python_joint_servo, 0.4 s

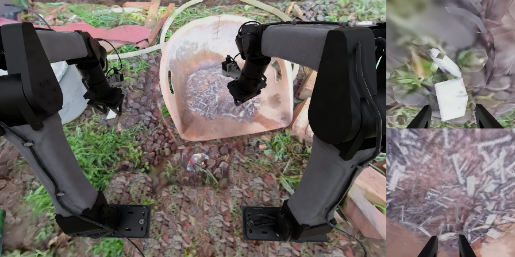R joints 12 121 85 -56 -1 -20, 371 -147 52, -5 2 -100, 52 -85 -4, 25. L joints 10 131 90 -63 -3 20, 349 306 13, -26 3 -97, -19 -98 2, 52. Camera 53 0 590, 37 2 -93, 2 -100 -2
right.servo_j([0.203, 2.112, 1.491, -0.982, -0.017, -0.351])
right.gripper.move(0.025)
left.servo_j([0.180, 2.286, 1.573, -1.101, -0.059, 0.355])
left.gripper.move(0.052)

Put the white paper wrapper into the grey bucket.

right.servo_j([0.193, 2.106, 1.478, -0.938, -0.021, -0.361])
left.servo_j([0.182, 2.305, 1.563, -1.040, -0.050, 0.349])
